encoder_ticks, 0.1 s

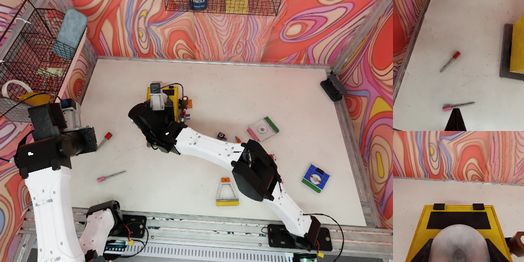R joints 63 137 118 -11 54 25, 400 183 178, 95 9 -30, 9 -100 0, 49. L joints 21 50 64 -68 4 5, 208 372 233, 56 15 -81, 26 -97 0, 0. Camera -87 24 853, 48 3 -88, 6 -100 0
2766,3606,3386,1924,2660,2338,49,2290,2620,2773,1278,2093,2105,0

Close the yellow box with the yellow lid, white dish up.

2765,3609,3357,1972,2671,2318,6,2290,2620,2773,1278,2093,2105,0
